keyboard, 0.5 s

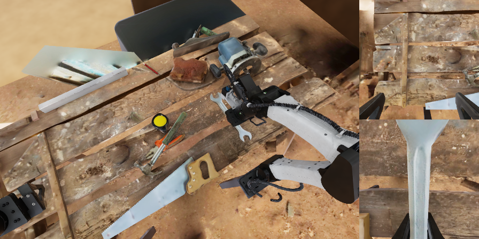R 212 691 292, -15 98 16, 87 5 49, 20. L -373 464 -9, -24 86 44, 87 0 49, 94. Camera 784, 0 92 38, 100 0 0

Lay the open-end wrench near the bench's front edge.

R> d19 f45 w3 i1 x20
